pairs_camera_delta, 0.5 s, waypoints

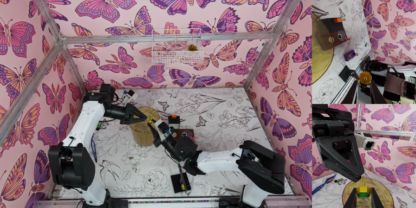R -18 85 736, -65 -66 37, 76 -59 29, 21. L -56 62 736, 91 24 33, 40 -38 -83, 19. Camera 887, -2 -64 -77

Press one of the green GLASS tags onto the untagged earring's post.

R: position x=+1 y=-2 z=-2 rotation rx=+0.4 ry=-0.6 rz=+0.5 grip=-7 | L: position x=-16 y=-7 z=-9 rotation rx=+0.3 ry=+0.8 rz=+0.1 grip=+1
